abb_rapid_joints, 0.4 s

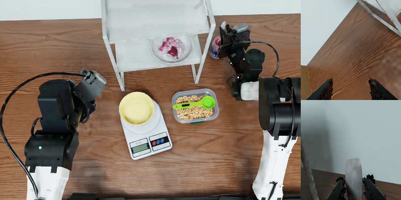R joints 1 135 67 71 -18 0, 588 -202 145, 96 29 5, 29 -96 2, 16. L joints -3 57 55 -34 -5 49, 319 253 281, 81 8 -58, -41 -64 -65, 35. Camera 33 40 911, 36 3 -93, -1 -100 -3
T_ROB_R: MoveAbsJ [1.3,134.6,66.9,70.8,-17.6,-0.5], vmax, fine, tool0;
T_ROB_R: g_MoveTo 16.2;
T_ROB_L: MoveAbsJ [-2.7,57.1,55.0,-33.6,-5.5,49.2], vmax, fine, tool0;
T_ROB_L: g_MoveTo 35.3;

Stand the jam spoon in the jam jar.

T_ROB_R: MoveAbsJ [1.7,136.8,67.9,67.2,-17.4,-3.6], vmax, fine, tool0;
T_ROB_R: g_MoveTo 0.0;
T_ROB_L: g_MoveTo 35.6;
